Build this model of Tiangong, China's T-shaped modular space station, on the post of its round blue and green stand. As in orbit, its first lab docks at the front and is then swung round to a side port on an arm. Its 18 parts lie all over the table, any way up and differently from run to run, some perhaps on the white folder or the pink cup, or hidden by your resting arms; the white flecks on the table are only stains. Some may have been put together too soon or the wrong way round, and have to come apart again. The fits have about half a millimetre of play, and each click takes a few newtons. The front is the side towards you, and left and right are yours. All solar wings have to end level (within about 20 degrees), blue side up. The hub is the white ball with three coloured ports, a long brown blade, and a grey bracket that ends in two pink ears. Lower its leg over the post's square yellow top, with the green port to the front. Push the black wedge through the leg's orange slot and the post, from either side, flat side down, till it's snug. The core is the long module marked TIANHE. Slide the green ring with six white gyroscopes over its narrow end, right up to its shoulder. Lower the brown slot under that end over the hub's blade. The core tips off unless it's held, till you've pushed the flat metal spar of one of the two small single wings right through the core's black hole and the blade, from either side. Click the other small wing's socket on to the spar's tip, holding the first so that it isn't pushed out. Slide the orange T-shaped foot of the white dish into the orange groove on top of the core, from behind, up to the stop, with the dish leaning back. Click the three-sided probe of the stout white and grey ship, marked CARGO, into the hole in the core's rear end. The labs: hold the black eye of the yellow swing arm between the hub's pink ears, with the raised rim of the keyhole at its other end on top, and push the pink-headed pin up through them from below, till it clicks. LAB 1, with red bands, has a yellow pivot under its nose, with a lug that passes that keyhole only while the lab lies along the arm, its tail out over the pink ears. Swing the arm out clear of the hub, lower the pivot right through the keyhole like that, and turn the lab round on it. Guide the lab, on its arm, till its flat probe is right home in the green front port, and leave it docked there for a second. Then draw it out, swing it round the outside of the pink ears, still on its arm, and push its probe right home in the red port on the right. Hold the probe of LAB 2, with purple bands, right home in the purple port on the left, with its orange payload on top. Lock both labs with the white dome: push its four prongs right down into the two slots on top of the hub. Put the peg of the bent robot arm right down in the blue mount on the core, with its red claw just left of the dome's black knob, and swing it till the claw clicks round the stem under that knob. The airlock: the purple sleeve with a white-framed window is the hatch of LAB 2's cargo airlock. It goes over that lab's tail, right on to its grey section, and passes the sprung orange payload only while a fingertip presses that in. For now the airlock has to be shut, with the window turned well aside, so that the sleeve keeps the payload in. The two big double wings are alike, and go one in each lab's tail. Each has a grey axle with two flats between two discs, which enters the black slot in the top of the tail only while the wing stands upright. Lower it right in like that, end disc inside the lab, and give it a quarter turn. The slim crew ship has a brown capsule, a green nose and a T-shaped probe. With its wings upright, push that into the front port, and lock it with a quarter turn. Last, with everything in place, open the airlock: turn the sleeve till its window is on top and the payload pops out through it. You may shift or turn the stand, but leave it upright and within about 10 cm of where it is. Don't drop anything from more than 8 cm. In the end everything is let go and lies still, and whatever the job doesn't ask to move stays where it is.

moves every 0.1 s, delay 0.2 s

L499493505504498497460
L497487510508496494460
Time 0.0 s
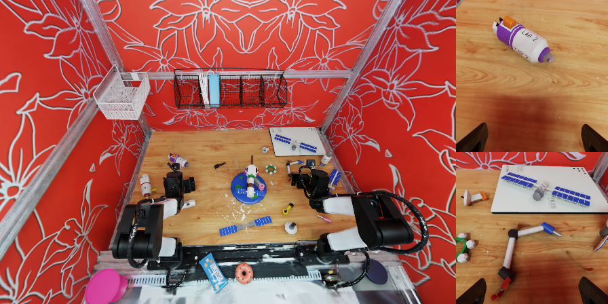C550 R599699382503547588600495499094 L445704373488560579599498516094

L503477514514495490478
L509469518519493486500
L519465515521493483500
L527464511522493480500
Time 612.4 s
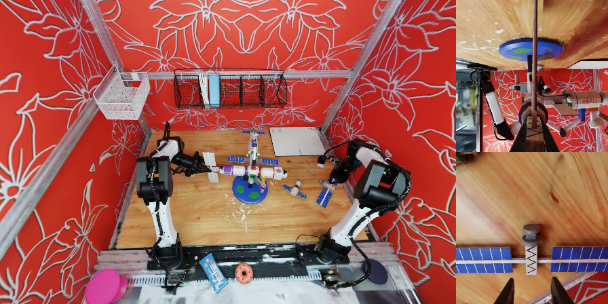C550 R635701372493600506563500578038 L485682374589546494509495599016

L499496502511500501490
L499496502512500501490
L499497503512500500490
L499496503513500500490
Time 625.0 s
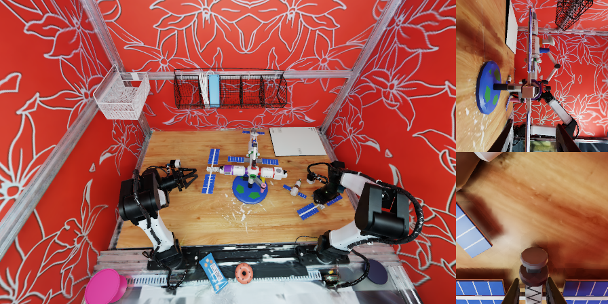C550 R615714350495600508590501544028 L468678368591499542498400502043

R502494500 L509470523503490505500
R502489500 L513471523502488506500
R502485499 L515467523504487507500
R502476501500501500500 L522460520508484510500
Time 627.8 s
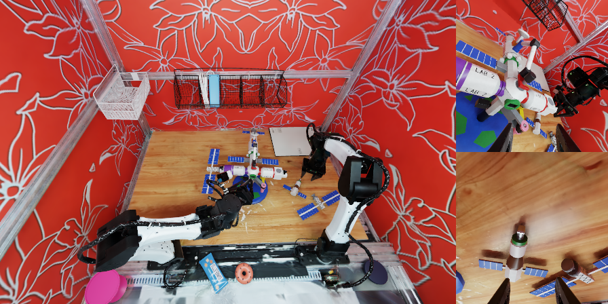C550 R603699373490599486592504462046 L524661346544514588568430477043

R491502500492508502500 L504498492505491497500
R492502499493507502500 L503497494505492497500
R493502498494505502500 L502495496504493496500
R493504498494505502500 L500493498503494496500
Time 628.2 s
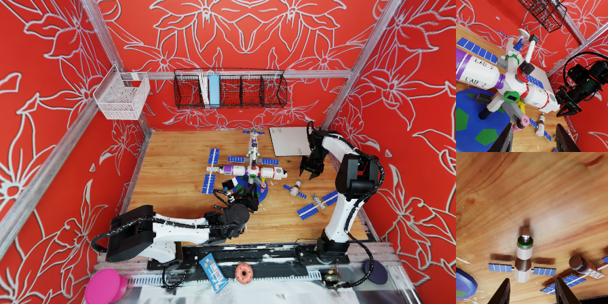C550 R601699375489598484588503453046 L527663342539512591572434478043

R493507498494505502500 L499492500502496495500
R492509499493505502500 L499493500501497496500
R491510500494505503500 L500494499501497496500
R491510500494505502500 L500494499501497496500
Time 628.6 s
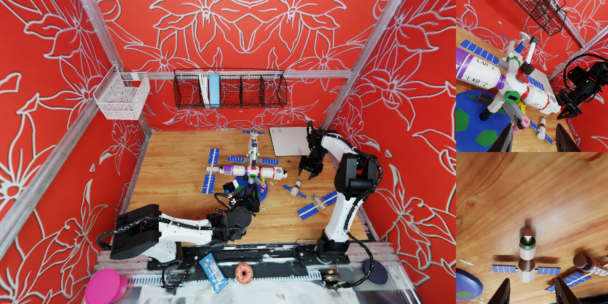C550 R601700375488598483586502449046 L527663342536510593572434479043

R493507500495504502500 L501495499501498497500
R494505500496503502500 L502496500
R495503500497502502500 L502497500
R496502500497501502500 L502497500
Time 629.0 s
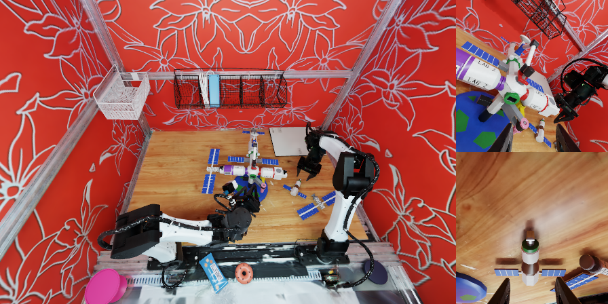C550 R599702376486597480584501445046 L526663341534508594571433480043

R496503500497500502500 L502497500
R496503500497500502500 L502497500
R497503498497500501500 L502498500
R498501496 L502498500
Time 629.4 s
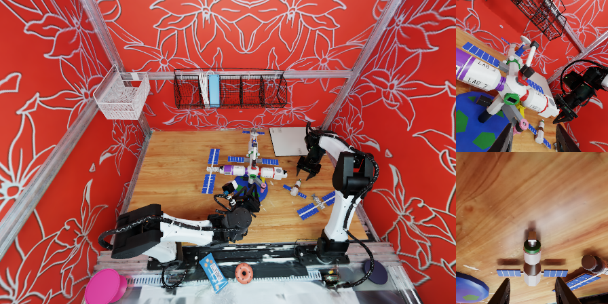C550 R599702376486597481583501445046 L526662341534508594571433480043

R498499496
R499499498
hold
hold
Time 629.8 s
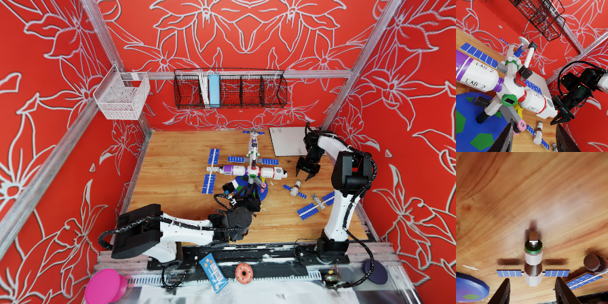C550 R598703376485596478583501445046 L527662342534507594570432480043

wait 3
R499510498
R498518496
R498522495
R498523495
